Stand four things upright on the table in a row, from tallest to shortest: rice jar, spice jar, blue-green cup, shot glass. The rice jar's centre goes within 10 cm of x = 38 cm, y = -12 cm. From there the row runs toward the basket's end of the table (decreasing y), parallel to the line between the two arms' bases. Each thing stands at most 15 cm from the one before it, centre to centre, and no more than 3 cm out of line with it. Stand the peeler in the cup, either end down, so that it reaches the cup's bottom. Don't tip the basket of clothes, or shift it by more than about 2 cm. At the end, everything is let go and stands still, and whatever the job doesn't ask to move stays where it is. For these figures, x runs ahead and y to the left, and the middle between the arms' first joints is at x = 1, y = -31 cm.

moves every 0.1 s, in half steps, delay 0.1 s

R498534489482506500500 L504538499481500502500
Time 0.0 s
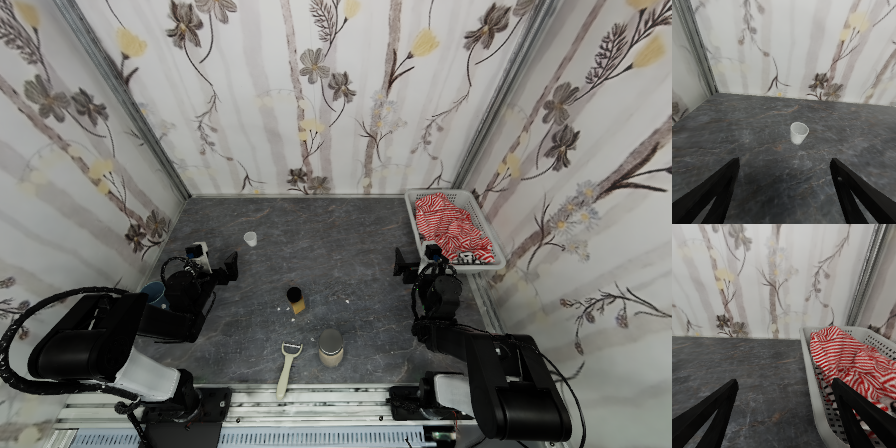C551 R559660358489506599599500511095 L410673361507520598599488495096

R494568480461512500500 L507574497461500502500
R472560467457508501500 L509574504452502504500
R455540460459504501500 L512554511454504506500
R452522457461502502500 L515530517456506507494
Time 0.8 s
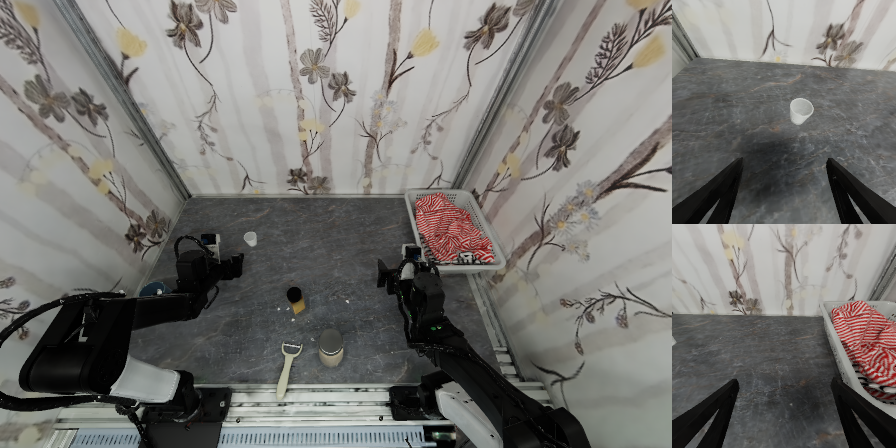C551 R543662349483532593599504516092 L413683365509552585599489496086

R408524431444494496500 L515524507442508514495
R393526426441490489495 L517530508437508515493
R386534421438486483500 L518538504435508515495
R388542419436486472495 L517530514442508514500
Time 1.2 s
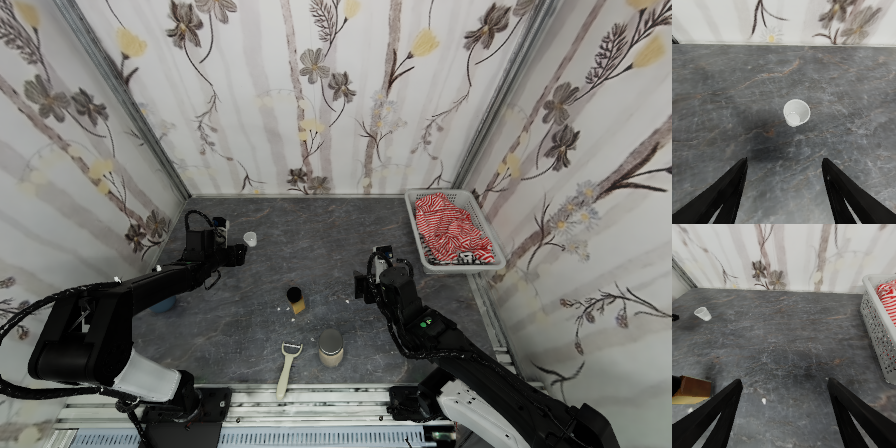C551 R526662340473550582596509526086 L415681371510567574600493494078

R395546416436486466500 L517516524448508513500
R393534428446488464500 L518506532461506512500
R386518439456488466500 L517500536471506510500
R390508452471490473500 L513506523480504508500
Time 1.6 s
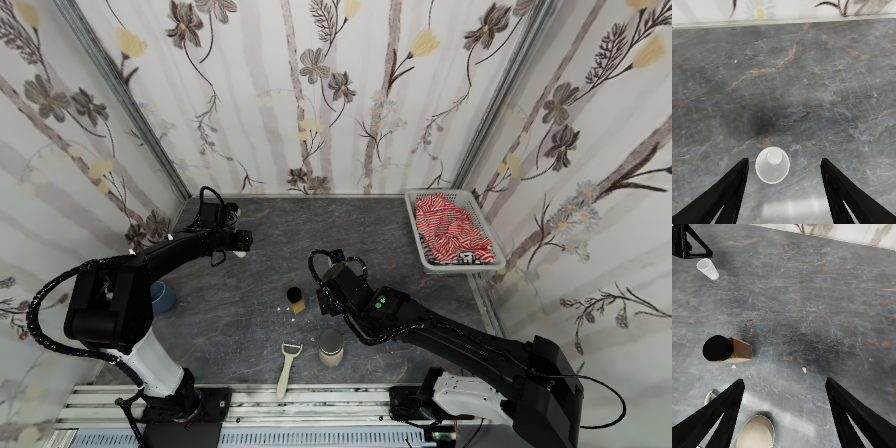C551 R499667327471578556591505540082 L419681381508582557600496491076

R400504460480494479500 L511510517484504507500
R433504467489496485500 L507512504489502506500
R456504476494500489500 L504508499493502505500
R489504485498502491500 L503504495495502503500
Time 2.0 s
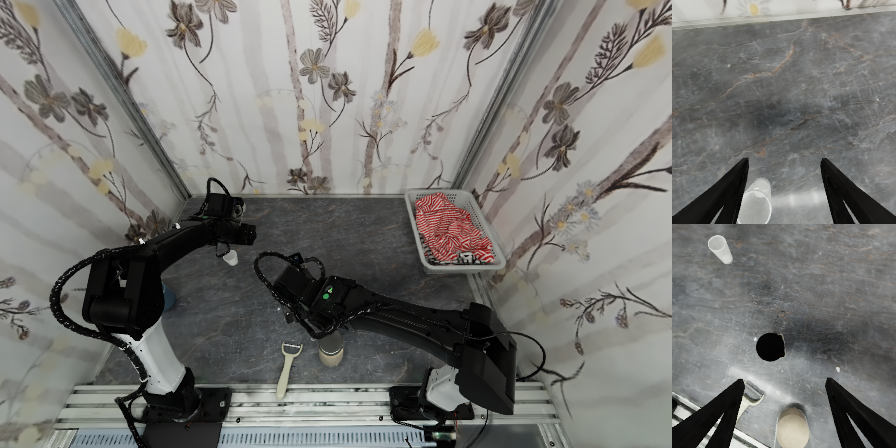C551 R480667321473585545588503547082 L420682384508585552599497490076

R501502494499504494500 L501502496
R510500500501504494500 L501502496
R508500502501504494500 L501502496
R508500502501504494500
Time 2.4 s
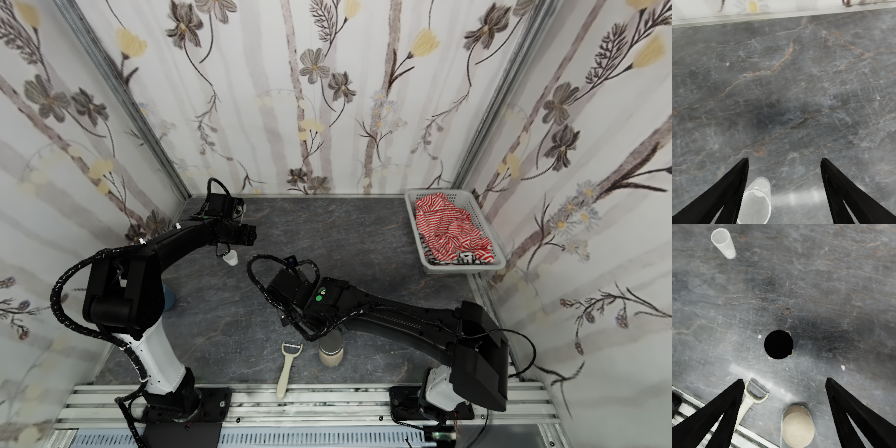C551 R478667320474586544588503547082 L420682384508585551599497490076

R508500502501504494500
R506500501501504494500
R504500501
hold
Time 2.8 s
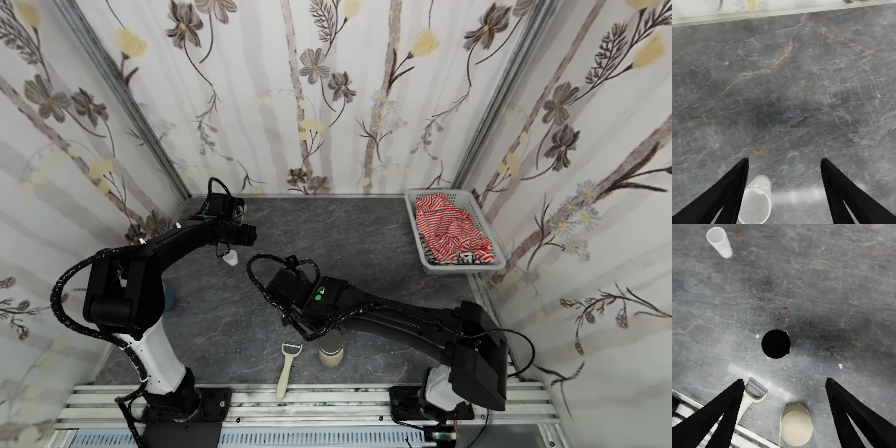C551 R479667320476586544589501546082 L421682384507586551599498489076

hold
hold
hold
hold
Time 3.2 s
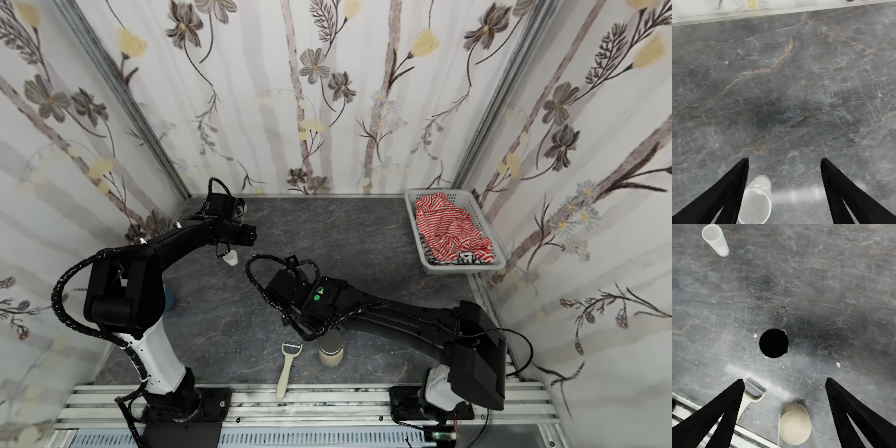C551 R479667320478587545589500546082 L420682384507586550599498489076

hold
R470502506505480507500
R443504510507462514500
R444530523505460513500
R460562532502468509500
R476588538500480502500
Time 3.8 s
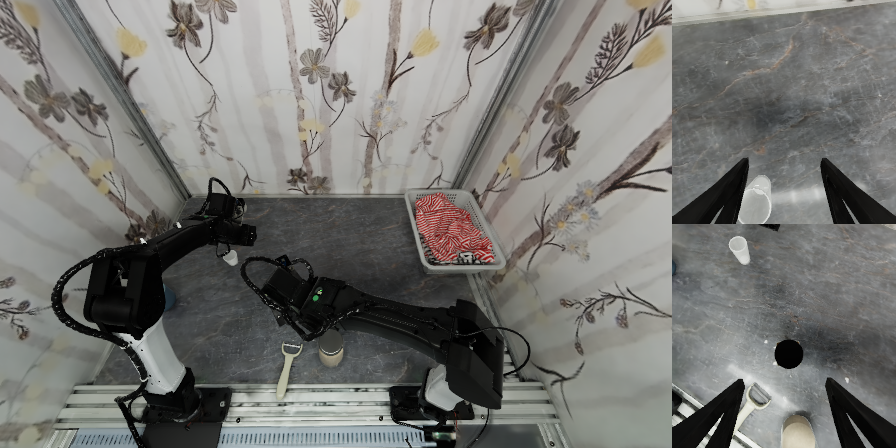C551 R474668322469584544583501556082 L420682384507586550599498489076

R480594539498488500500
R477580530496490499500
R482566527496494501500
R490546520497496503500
